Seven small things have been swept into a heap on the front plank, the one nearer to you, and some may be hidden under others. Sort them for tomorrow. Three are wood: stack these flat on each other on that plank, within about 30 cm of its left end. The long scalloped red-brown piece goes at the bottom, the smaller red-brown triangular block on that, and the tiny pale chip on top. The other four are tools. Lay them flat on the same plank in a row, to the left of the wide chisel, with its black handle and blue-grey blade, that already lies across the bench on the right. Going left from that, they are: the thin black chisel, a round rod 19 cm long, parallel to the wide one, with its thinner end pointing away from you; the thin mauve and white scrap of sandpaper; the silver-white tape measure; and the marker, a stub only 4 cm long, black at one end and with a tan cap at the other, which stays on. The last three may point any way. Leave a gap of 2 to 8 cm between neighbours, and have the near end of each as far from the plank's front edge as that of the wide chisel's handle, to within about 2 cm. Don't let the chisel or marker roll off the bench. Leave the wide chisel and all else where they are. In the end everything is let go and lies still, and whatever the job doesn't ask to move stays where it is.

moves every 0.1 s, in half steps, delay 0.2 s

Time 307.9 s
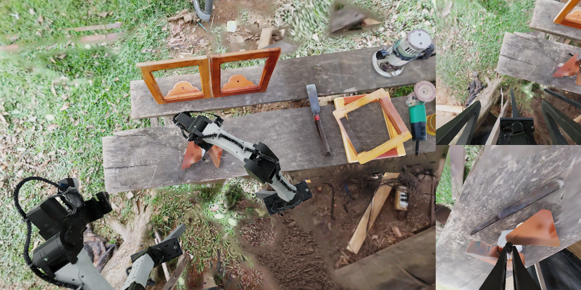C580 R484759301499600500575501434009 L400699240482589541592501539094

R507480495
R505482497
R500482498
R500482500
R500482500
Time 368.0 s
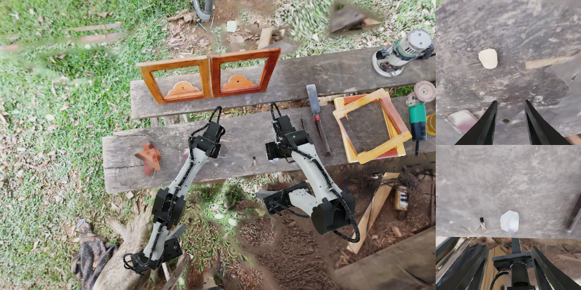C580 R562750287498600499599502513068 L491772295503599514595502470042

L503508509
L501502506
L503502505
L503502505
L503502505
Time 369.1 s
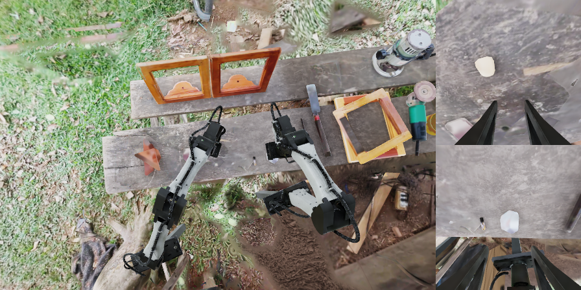C580 R562750287498600499599502513068 L492774297504599516595501468042

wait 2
L498478500
L497456504502498500500
L491446531510496498500
L484440554517494496500
L477448573523494495500
L471462581525494496500
L478490561518496499500
L492502553516498498500
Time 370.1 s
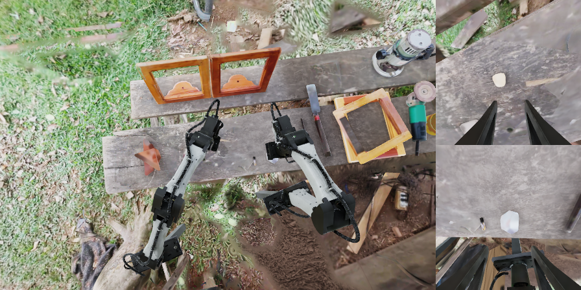C580 R562750287498600499599502513068 L491768306507597524596500471042

L502504539514500500500
L507500531512502500500
L506496527512502500500
L505502523512502500500
L503502519510500502500
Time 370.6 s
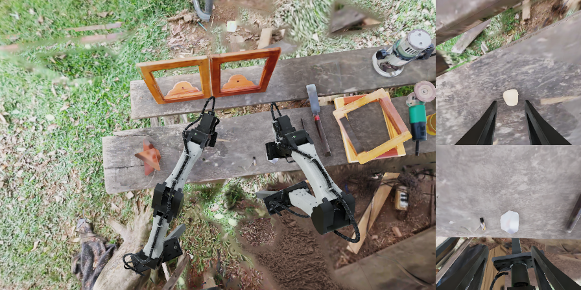C580 R562750287498600499599502513068 L489773311508596527596500473042

L500502512506500501500
L497502508
L497502504
L495502503
L495502503
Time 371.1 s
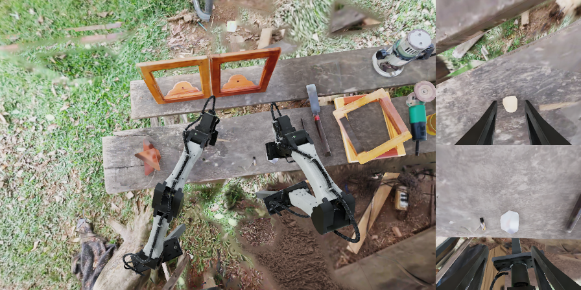C580 R562750287498600499599502513068 L490773313509595531596500473042

L495502503
L496502501
hold
hold
hold
L496502499
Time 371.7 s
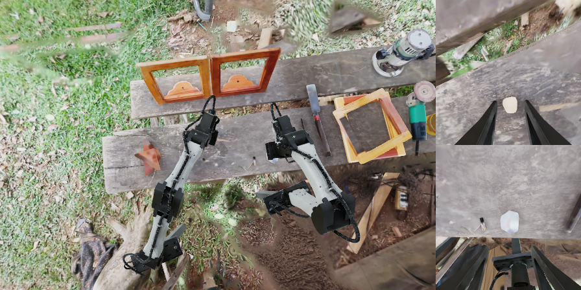C580 R562750287498600499599502513068 L490773314510594532596500472042

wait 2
L498502500500500502470
L496502499500500502470
L500502498500500502485
L505502497498502500494
L503502496498502500494
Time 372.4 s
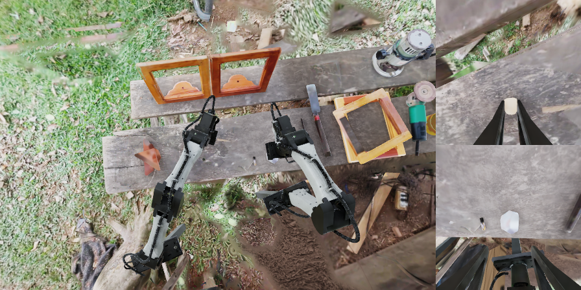C580 R562750287498600499599502513068 L489773314508594532596501473019

L505500497498500500494
L503486496498500500504
L503472496
L503458496
L504444499
L504444499
L504450499
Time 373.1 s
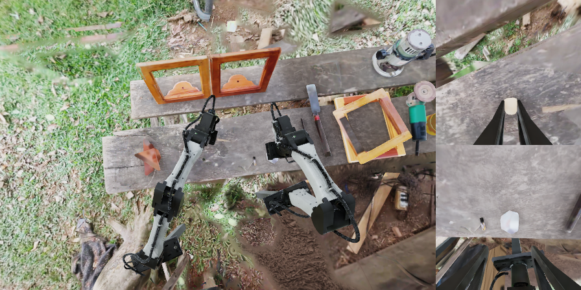C580 R562750287498600499599502513068 L489773314508595531596501472019

L503462496
L504464499
L504462499
L506462501
L506464503
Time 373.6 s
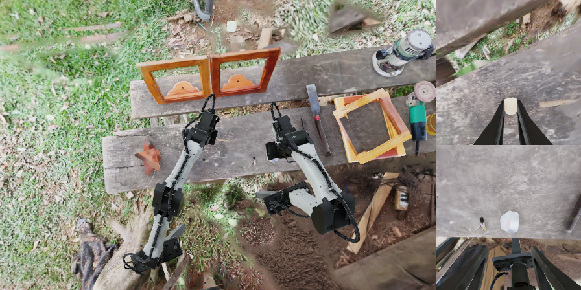C580 R562750287498600499599502513068 L489771314507595530596501472019

L505466505507500497500
L503472505
L502476502
L502478502
L502478502
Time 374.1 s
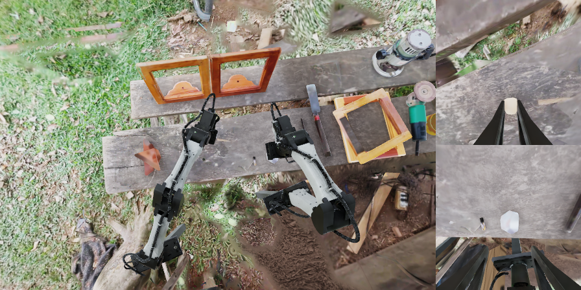C580 R562750287498600499599502513068 L489770314507595530596501472019

L502480502
L500484502
L500494500
L500504500
L502508500
L501506504
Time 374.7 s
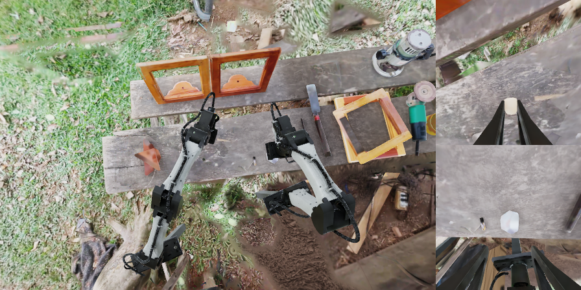C580 R562750287498600500599502513068 L489766314508595532596501472019

L501504504
L501504504
L503504505
L502504502
L502504502
L500504502
L500506500
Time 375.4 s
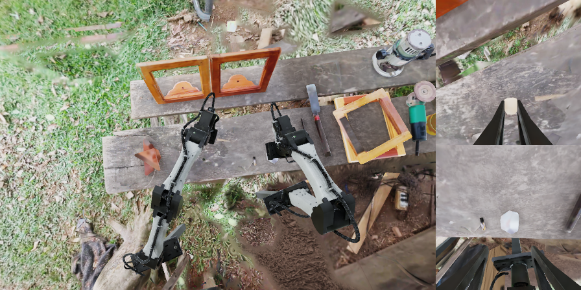C580 R562750287498600500599502513068 L489766314508594532596501472019

L500506500
L476500488498496500500
L449496476498490500500
L409482458498482500500
L380450461504474499500
L361428467513468496500
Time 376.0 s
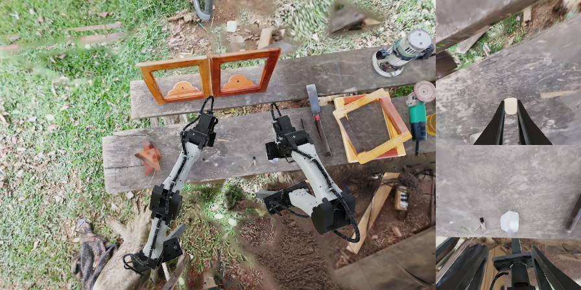C580 R562750287498600500599502513068 L485770309506596527596502473019

L358428466515466496500
L359442458512466498500
L361454454508468499500
L360462450506468499500
L359462446506468501500
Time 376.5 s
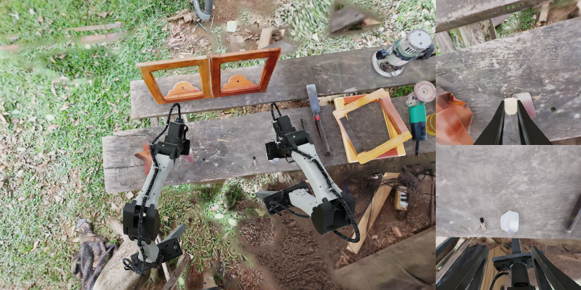C580 R562750287498600500599502513068 L457761298501596529600501493019

L364466447506470501500
L374472450506474501500
L412504468506484501500
L446536484504494501500
L480546497
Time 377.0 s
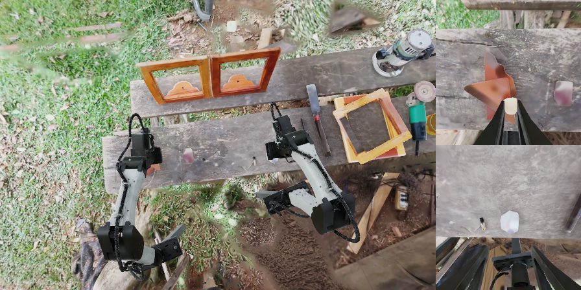C580 R562750287498600500599502513068 L429756287494595531599501517019

L497540506
L502526510
L503522509
L504520503
L502520498
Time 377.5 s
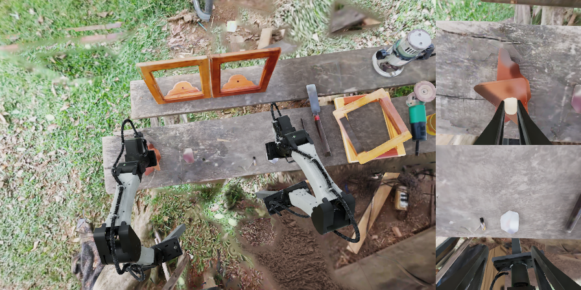C580 R562750287498600500599502513068 L424760285492594533598501520019

L503522496494504499500
L503522494494504499500
L503522494494504499500
L503518494
L503512496
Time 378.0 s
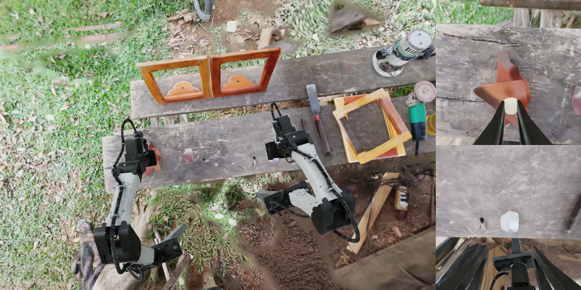C580 R562750287498600500599502513068 L424761286492594534598501519019

L502504500
hold
hold
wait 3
R474502500502498500500 L500498500500498500521
R447504500 L500498500500498500521
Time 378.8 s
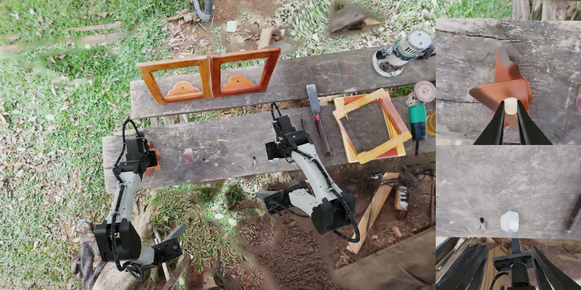C580 R562750287498600500599502513068 L425763285493594532598501517019

R405510500506498501500 L500498500500498500514
R380514504506502501500
R361518507508506501500 L499472496
R355518510510510502500 L500446490
R351518511512512504500 L490406470502496500500
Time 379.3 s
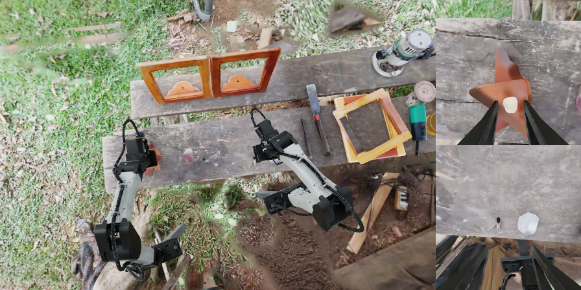C580 R547751285498600500598502520068 L425763285493594532598501517039

R349518511512512504500 L483366453506494501500
R351520511512512502500 L468336430510490502500
R351520510512510502500 L456324416512488504500
R351522508510510500500 L453340408508488503500
R353522506510508500500 L458360403502490502500
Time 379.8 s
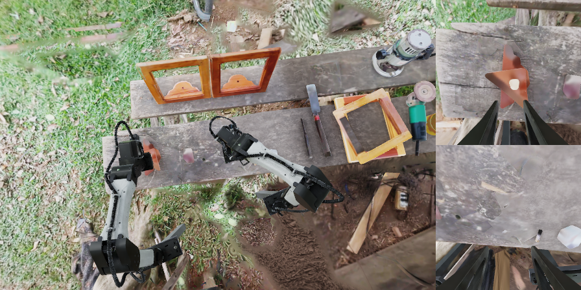C580 R516753285496600505598502522068 L422749280492594534598501521039

R356524504510506498500 L469390412500494502500
R360528501510506498500 L478410422498496500500
R373528499509504493500 L493438442
R389532495506504489500 L500456462
R422532492504504486500 L504468474
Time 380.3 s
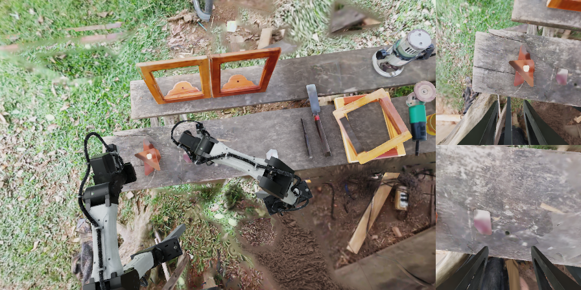C580 R481755287490599513597507522068 L414728267488592536596502528039

R449532492502504484500 L503468480
R489530490501504482500 L502466484
R509528491499504482500 L500468488506502503500
R526528490499502482500 L499476492
R524528491498502484500 L499490496
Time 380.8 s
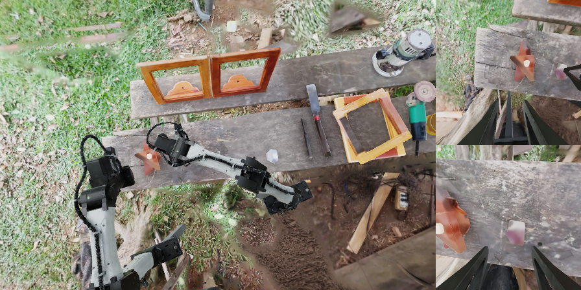C580 R462756288487598517597509521068 L414725264489593535596501528039

R519528493498500486500
R517528493498500486500 L500504502
R515526494500500488500 L500504502
R509518495499500492500 L500504502
R505506497 L500504502
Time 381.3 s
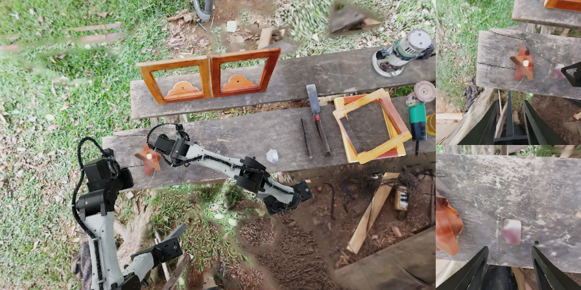C580 R464758287492598516598504520068 L414722263488592536596502527039

L500504502
L500504502
L500504502
L500504502
L500504502
R498518498 L500504502
R496538497
R494552497
R492560501 L500504502
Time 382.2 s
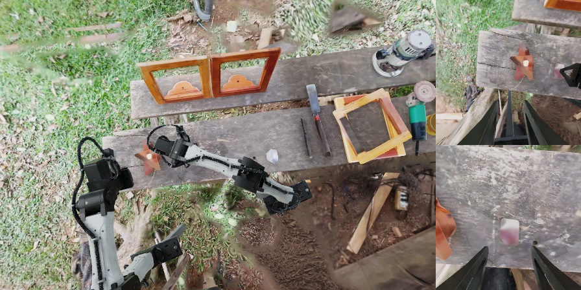C580 R466760287495599516598501520068 L414722263488592536596502527039

R487556504
R487552506
R487546506
R489544506
R489534504
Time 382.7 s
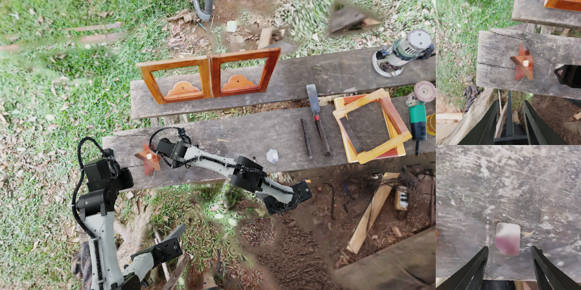C580 R466769286497599515598499520068 L414722263488592536596502527039

R491526505
R491518505
R493514505
R495514503
R495514503
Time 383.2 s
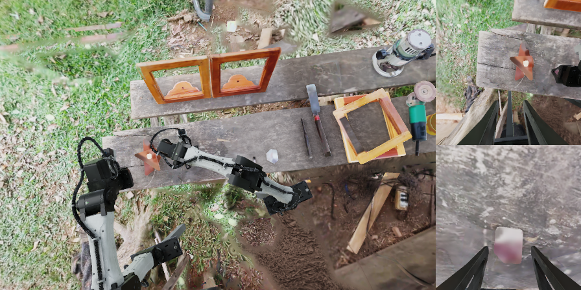C580 R466772286497599515598500520068 L414722263488592537596502527039

R497512504
R497508504
R498504502
R500504502
R500504502
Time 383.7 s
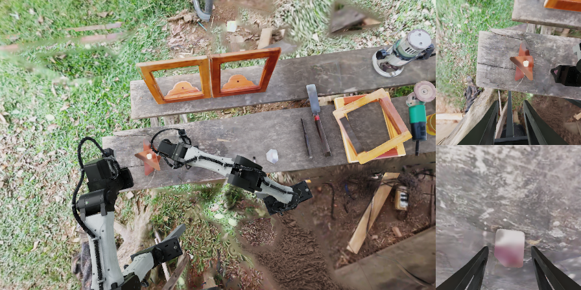C580 R465773286496599516598501520068 L414723263488592537596502527039

R500504502
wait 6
R500502502500500500471
R500502502500500500471
R502502500500500498484
R504502499498500498494
R504502499498500498494
R504502499498500498494
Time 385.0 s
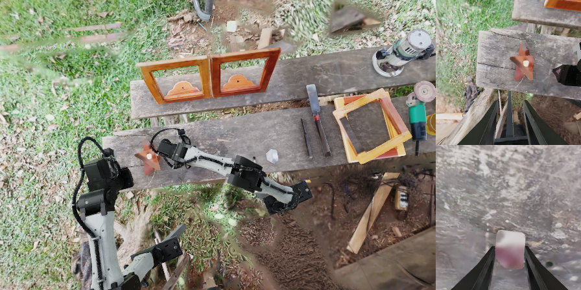C580 R465773287495599516598502520046 L414723263488592536596502527039

R505488497498498498504
R502474498
R500458498
R500446498
R500448498
R502458498
R504468499
R502468498
R498466500
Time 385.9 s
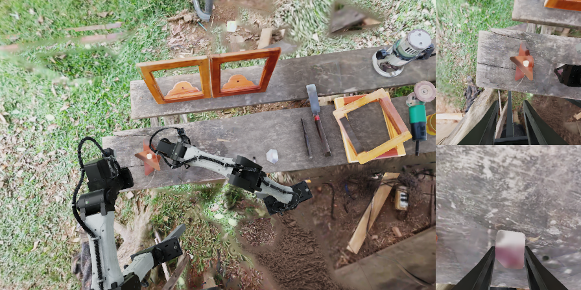C580 R465770287496599516598501520046 L414723263488592536596502527039

R498466500
R496470499
R498478498
R498482498
R498484500
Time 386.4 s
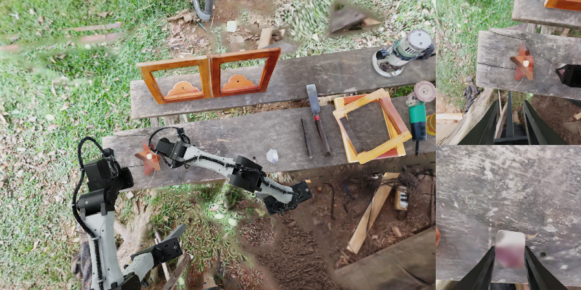C580 R465769287496599516598500521046 L414723263488592536596502527039

R496484501
R494486501
R494486499
R494486499
R496488499
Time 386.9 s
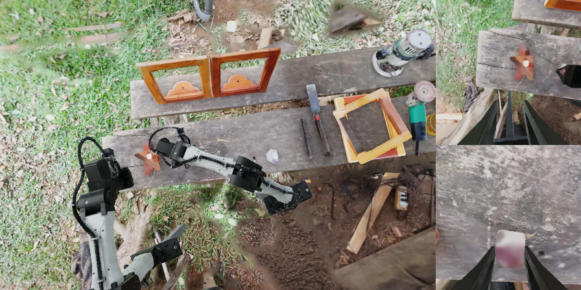C580 R465768286497599515598500521046 L414723263488592536596502527039

R498490502
R498496500
hold
R500504498
hold
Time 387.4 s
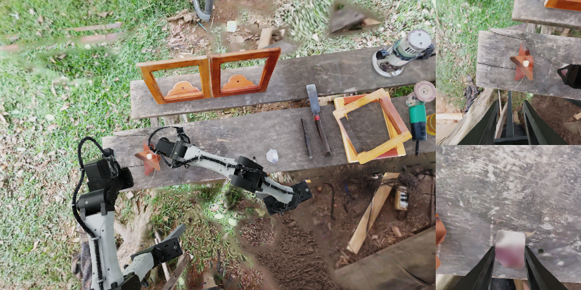C580 R465766287495599516598501521046 L414723263488592536596502527039

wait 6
R528502502
R558500503500502500500
R599494503
R617484516503504507500
R630482524505506509500
R632486526507504509500
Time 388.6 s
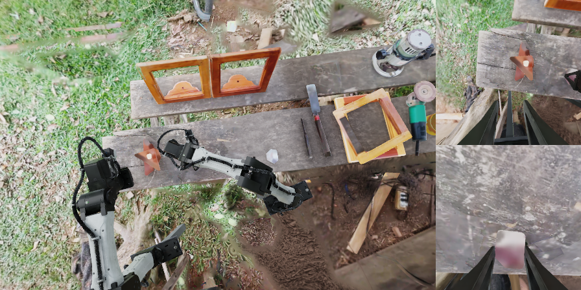C580 R478767284499599514598498521046 L414723263488592536596502527039

R632492522505502509500
R636498521505500507500
R638498521503500507500
R639496519
R639496517503498505500
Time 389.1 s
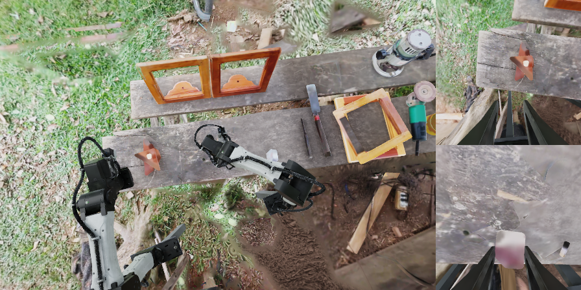C580 R511762286498599515599499516046 L414723263488592536596502527039

R644498514
R646500510502494500500
R648500511500494500500
R649500507498492498500
R652500501494488497500
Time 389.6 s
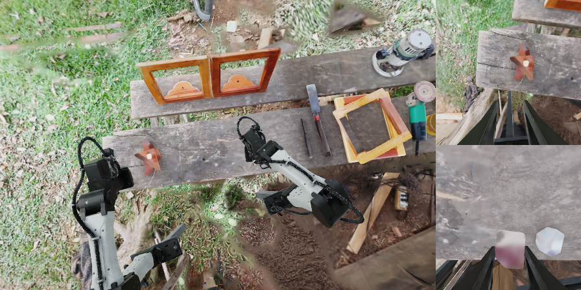C580 R543759289496598518599503510046 L414723263488592536596502527039

R653504493493486495500
R652506487490482497500
R624528485488480496500
R597550489490476500500
R548574491490474502500
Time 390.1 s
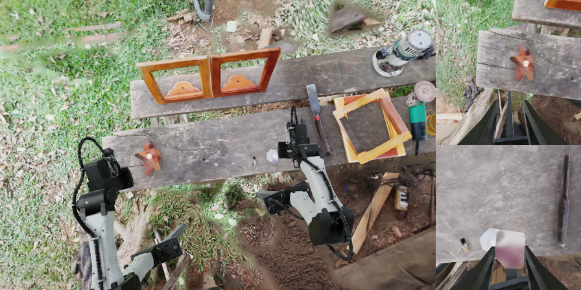C580 R577757293499598522600501501046 L414723263488592536596502527039

R518586503493478503500
R500572514500484502500
R497556520506490503500
R498532524508494503500
R497520520506496503500
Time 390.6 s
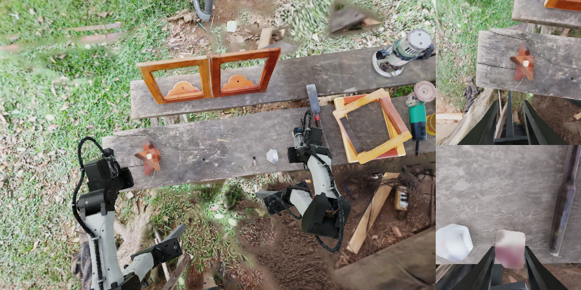C580 R586769288498599514600501510046 L414723263488592536596502527039

R496514514
R495514507
R495516503
R495516503
R496514501
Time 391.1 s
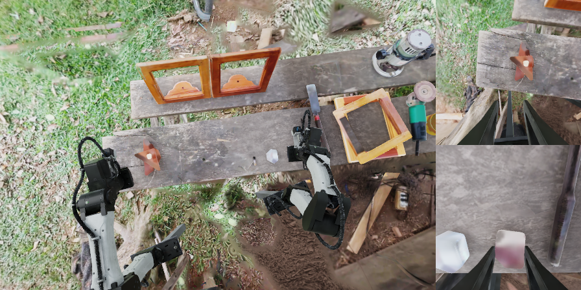C580 R586771291498598517599500511046 L414723263488592536596502527039

R496506501
hold
hold
hold
hold
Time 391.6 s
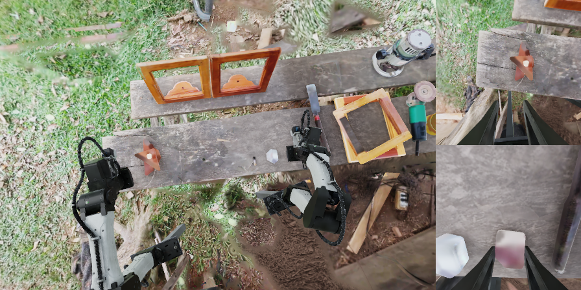C580 R586772291496599517599502512046 L414723263488592536596502527039

hold
R500502498500500500521
R500500498500500500521
R500500498500500500514
hold
R500472498
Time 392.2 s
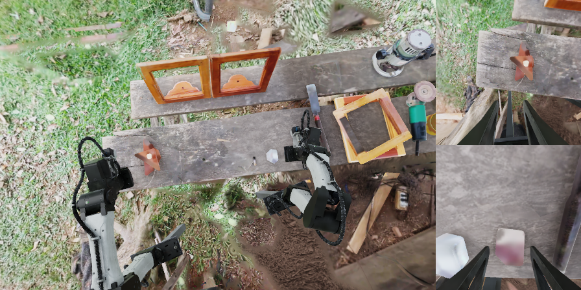C580 R586772291496599517599502512065 L414723263488592536596502527039

R501442496
R501398494
R503362494
R502368486
R499392469491500503500
R498440459486502502500
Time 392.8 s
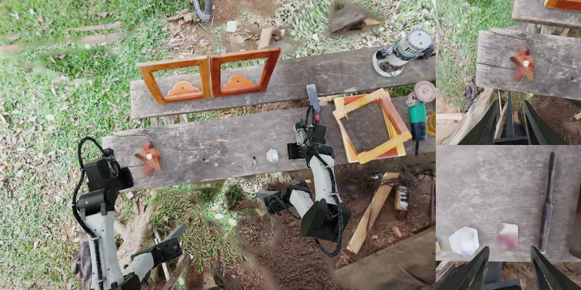C580 R586758294497597522599500513065 L414723263488592536596502527039

R498468463486502502500
R498480473492502501500
R500480484
R503480492
R503478496
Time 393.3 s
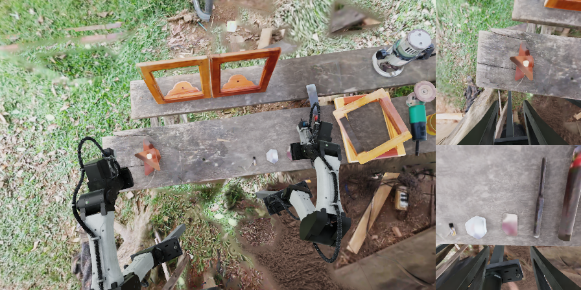C580 R586750290496598517599502513065 L414723263488592536596502527039

R504482499
R504488501
R502496498
hold
hold
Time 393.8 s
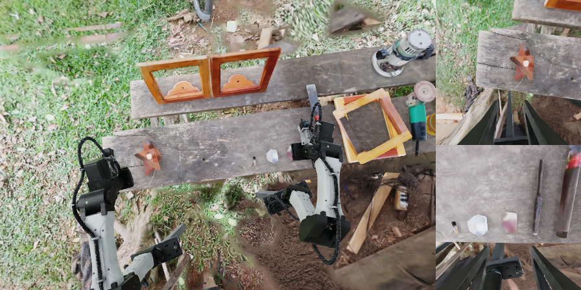C580 R586748289496598517599502513065 L414723263488592536596502527039

hold
hold
hold
hold
hold
